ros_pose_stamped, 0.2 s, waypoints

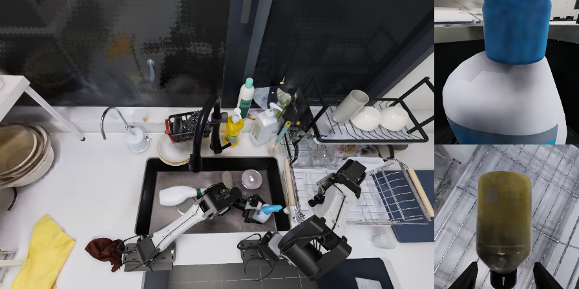R 197 -508 331, 12 -47 -87, -91 -41 9, 62. L 157 -273 98, -41 -91 -8, -91 41 -2, 95. Camera -3 4 1079, 50 -5 -87, -3 -100 4
right_pose: {position: {x: 0.1974, y: -0.5076, z: 0.3313}, orientation: {x: 0.819, y: -0.517, z: 0.184, w: 0.171}}
right_gripper: {position: 0.0621}
left_pose: {position: {x: 0.1570, y: -0.2727, z: 0.0981}, orientation: {x: 0.395, y: -0.620, z: 0.373, w: 0.566}}
left_gripper: {position: 0.0945}

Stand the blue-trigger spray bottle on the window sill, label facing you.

right_pose: {position: {x: 0.1984, y: -0.5067, z: 0.3304}, orientation: {x: 0.820, y: -0.515, z: 0.183, w: 0.171}}
right_gripper: {position: 0.0622}
left_pose: {position: {x: 0.1564, y: -0.2721, z: 0.0955}, orientation: {x: 0.402, y: -0.616, z: 0.370, w: 0.568}}
left_gripper: {position: 0.0946}
